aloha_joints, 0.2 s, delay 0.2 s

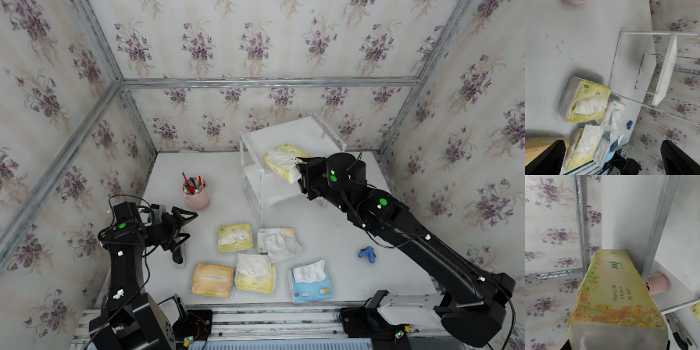R joints 43 74 81 -27 13 94, 316 -54 380, 82 47 -32, -28 -16 -95, 38. L joints 27 65 47 -54 54 -24, 249 280 170, 54 -64 -55, 37 -41 83, 86. Camera -126 58 874, 64 -2 -77, -2 -100 1
[0.473, 1.134, 0.821, -0.944, 0.939, -0.412, 0.92, 0.755, 1.290, 1.421, -0.475, 0.225, 1.648, 0.41]

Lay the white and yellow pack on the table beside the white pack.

[0.473, 1.134, 0.821, -0.944, 0.939, -0.412, 0.92, 0.658, 1.100, 1.428, -0.639, 0.009, 1.571, 0.23]
